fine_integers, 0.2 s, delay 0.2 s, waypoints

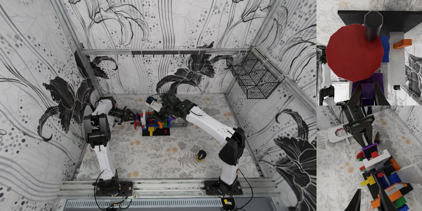R 335 85 255, 32 64 -70, 90 -44 0, 31. L 391 215 147, 2 -87 -50, 100 2 0, 15. Camera -129 58 895, 64 0 -77, -1 -100 -1
33550,8518,25537,-21820,-13606,-9176,3076,39120,21485,14732,15614,15939,-9048,1535

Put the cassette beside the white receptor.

33483,8519,25480,-21811,-13560,-9096,3080,39316,21084,14732,15649,15922,-8956,0
